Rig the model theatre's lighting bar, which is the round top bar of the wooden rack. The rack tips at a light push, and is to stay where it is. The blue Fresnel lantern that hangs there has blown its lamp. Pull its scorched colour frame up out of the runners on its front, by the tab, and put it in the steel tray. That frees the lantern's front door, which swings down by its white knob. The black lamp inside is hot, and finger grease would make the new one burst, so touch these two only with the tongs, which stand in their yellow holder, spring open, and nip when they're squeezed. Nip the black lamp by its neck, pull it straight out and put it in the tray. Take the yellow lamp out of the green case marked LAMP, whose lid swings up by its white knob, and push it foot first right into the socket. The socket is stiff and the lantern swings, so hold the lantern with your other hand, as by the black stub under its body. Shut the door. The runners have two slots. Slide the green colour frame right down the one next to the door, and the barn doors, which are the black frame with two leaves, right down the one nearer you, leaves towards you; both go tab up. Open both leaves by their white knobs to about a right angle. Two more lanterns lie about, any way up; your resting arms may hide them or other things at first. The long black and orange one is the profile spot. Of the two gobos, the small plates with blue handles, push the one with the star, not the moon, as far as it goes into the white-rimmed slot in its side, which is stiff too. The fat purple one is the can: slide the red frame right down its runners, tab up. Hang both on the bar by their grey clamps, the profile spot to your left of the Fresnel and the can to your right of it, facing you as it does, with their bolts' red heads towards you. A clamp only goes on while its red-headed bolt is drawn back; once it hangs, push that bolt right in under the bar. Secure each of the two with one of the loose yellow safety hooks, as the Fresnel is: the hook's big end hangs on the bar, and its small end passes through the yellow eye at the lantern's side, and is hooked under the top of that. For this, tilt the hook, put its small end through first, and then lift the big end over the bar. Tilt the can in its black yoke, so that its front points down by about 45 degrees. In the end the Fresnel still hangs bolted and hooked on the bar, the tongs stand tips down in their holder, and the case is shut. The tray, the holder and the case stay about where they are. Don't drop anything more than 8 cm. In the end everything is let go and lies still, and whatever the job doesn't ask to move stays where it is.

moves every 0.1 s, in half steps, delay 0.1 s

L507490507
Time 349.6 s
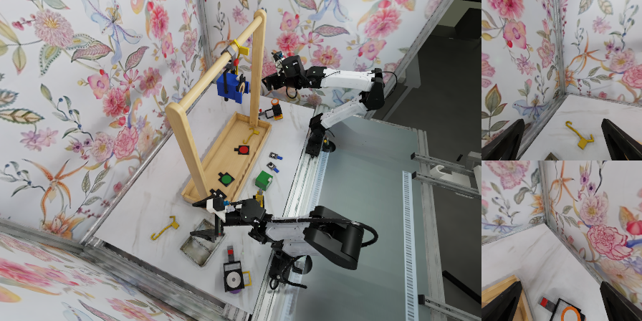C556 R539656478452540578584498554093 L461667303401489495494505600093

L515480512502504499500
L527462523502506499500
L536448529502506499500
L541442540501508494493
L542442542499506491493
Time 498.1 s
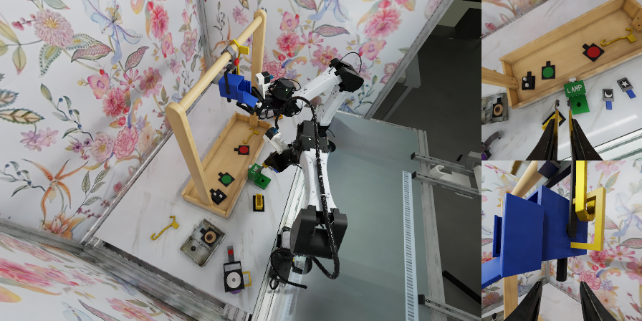C556 R496627401415461464461501592045 L524671358445577534567516572020

L469550458501458468500
L473548456501458468500
L477542455499456469500
L481538450496456472500
L487534448494454473500
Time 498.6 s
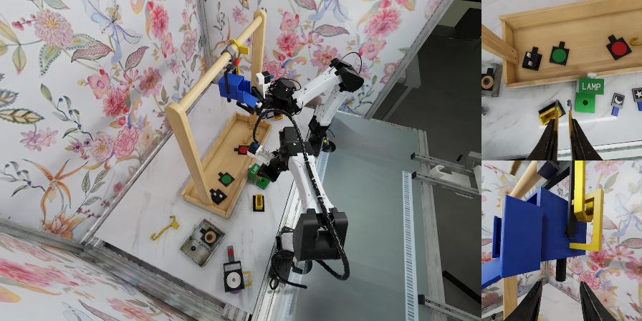C556 R496626401415460465461501592045 L518679352453585522546502589020

L492532445492454474500
L498530443488454474500
L503526443486452476500
L506520448484456477500
L509514456487460480500
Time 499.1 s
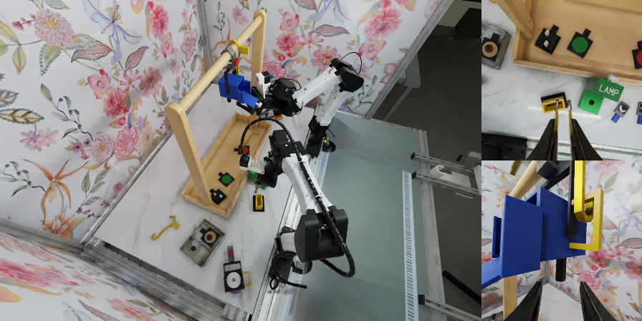C556 R496626401415460465461501592045 L517682344461591510518497598020

L509510463487466484500
L508508468488472486500
L505514475489480491500
L504516481488488493500
L502520484489492495500
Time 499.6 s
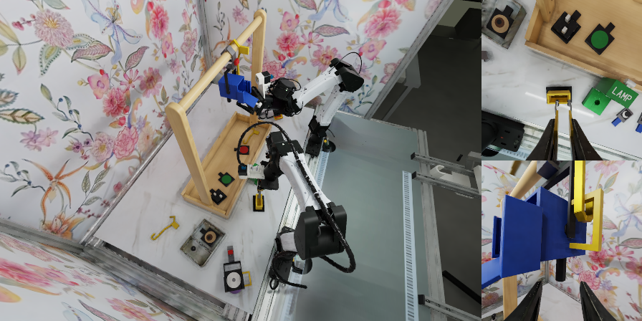C556 R496626401415460465461501592045 L519684341466594504503497600020

L501524483488496496500
L501522483488498496500
L500516486488498496500
L499512488489498498500
L498510487489498498500
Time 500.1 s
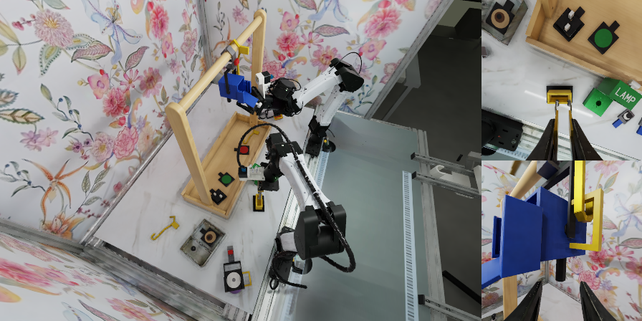C556 R496626401415460465461501592045 L519685341466594503501497600020

L498510487489500498500
L498510487488500496500
L498510487488500496500
L498510487486500497500
L498510487487500499500
L498510487487500499500
L498508487489500498500
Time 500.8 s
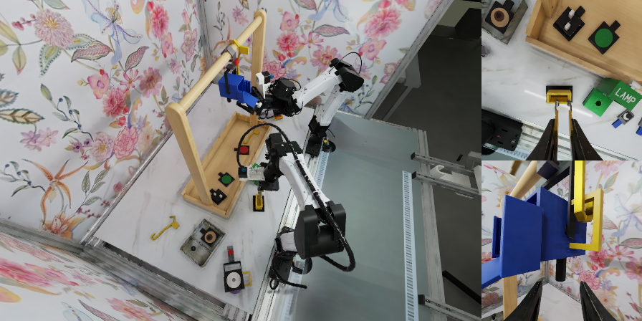C556 R496626401415460465461501592045 L519686341467594503500497600020

L498508487489500498500
L498508487489500498500
L498508487489500498500
L498508487489500498500
L498508487489500498500
L499506488492500498500
L501502490494502499500
L500500493
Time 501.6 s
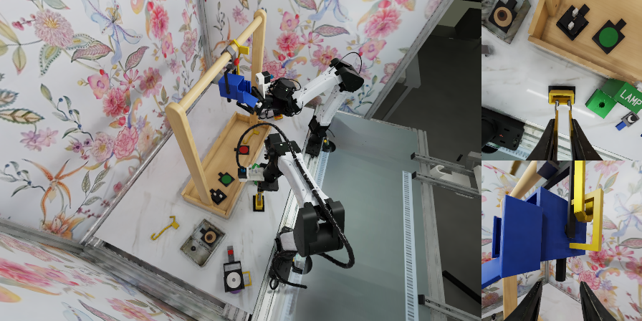C556 R496626401415460465461501592045 L519687340467594500500500600020

L500500493
L500500493
L500500493
L500500493
L501500494
L502500496
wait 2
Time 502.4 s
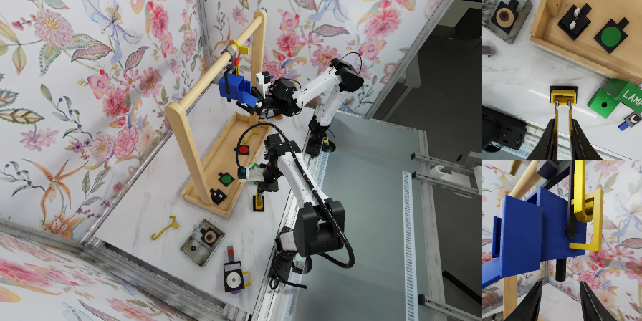C556 R496626401415460465461501592045 L519687339467595499500502600020

hold
L502506499
L502512499
L502516499
L502516503
L500516507507500500500
L501516509507500500500
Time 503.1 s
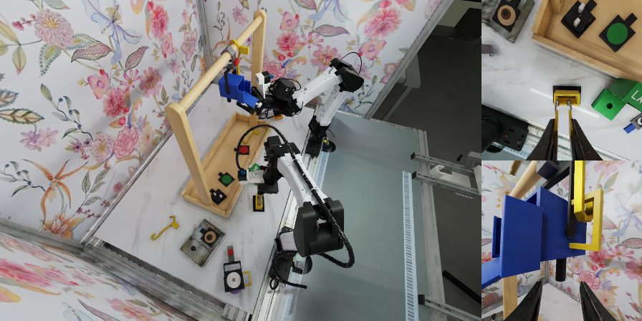C556 R496626401415460465461501592045 L519689338468595497500504600020

L501510509507500500500
L499500510508500502500
L499498510508500502500
L498498508506500501500
L499498506506500501500
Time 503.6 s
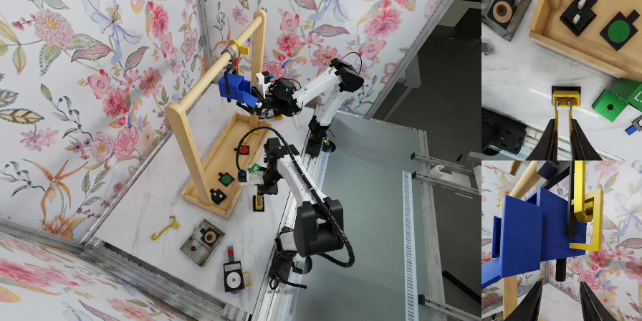C556 R496626401415460465461501592045 L519691338468595497500503600020

L499496506
L499496506
L499496506
L499496506
L499496506
L499498506
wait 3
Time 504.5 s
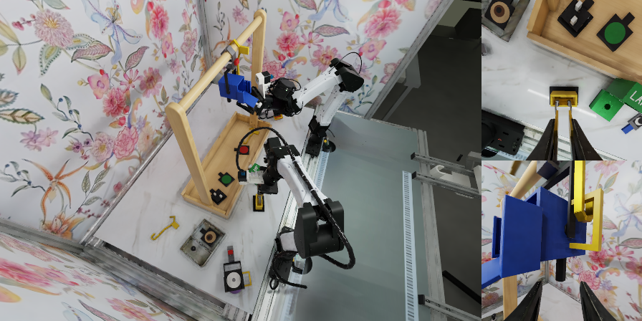C556 R496626401415460465461501592045 L519690339468595499500501600020

hold
hold
L500504500
L500508500
L500512500
L501514502
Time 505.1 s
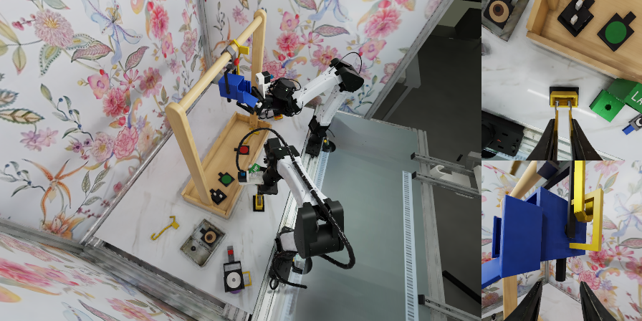C556 R496626401415460465461501592045 L519691339468595499500501600020

L499516503
L499520503
L501522504
L499520506
L499518506
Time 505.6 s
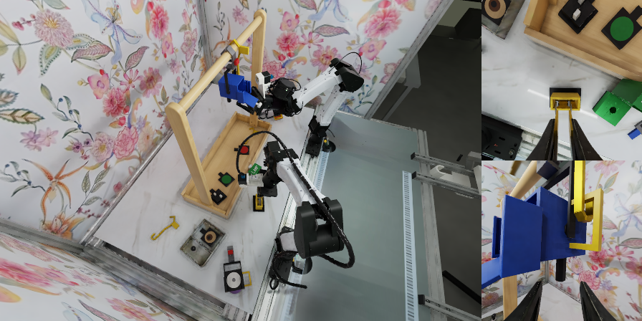C556 R496626401415460465461501592045 L519695338468595499500501600020

L499518506
L501520504
L501518504
L501512504
L501508504
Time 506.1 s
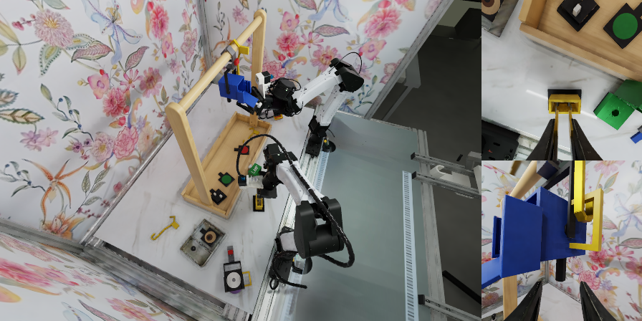C556 R496626401415460465461501592045 L519698339468595500500500600020

L501506504
L501506502
L501506502
L500506500
L500506500
L500506500
L500506500
L502506499
L502506499
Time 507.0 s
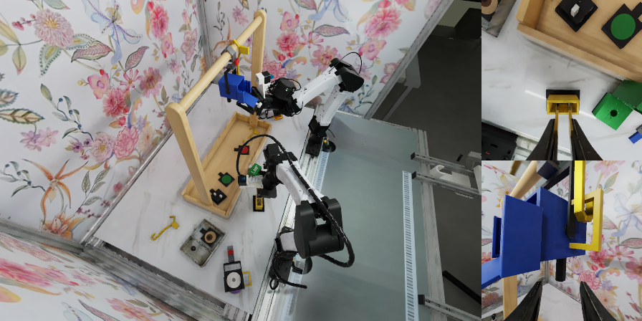C556 R496626401415460465461501592045 L519698339467595501500500600020

L500504500
hold
hold
hold
hold
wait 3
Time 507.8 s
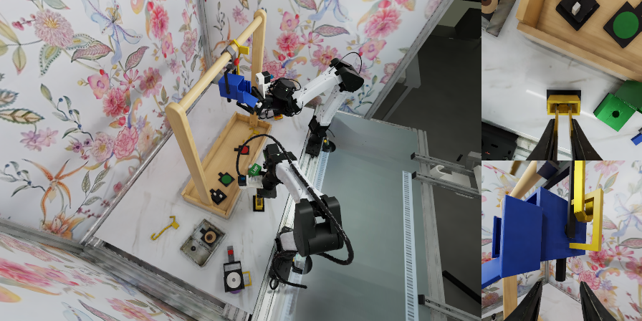C556 R496626401415460465461501592045 L519699339468595500500501600020

hold
R516520499495506496500
R532538498492510491500
R554550498488516489500
R566542494485520488500
R546522501488518493500
R541514504489522491500
